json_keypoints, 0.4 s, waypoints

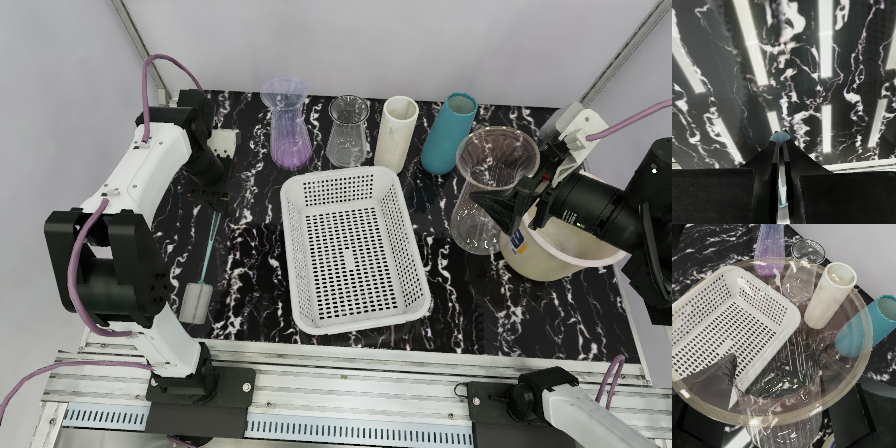R 266 -151 372, 65 71 -28, 76 -64 13, 68. L 333 307 126, 14 -9 -99, -9 -99 8, 1. Camera -38 57 810, 45 1 -89, 6 -100 2
{"right": {"points": [188.6, -235.6, 406.1, 233.1, -122.4, 366.9, 299.5, -178.6, 378.1]}, "left": {"points": [315.5, 317.8, 244.0, 332.0, 296.6, 126.6, 333.9, 317.7, 125.0]}}

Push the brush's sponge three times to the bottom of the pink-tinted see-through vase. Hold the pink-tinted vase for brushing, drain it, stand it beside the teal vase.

{"right": {"points": [190.4, -278.6, 424.0, 264.4, -192.6, 378.3, 294.8, -227.1, 386.7]}, "left": {"points": [359.8, 329.9, 175.8, 361.8, 318.8, 55.9, 361.7, 338.8, 55.7]}}
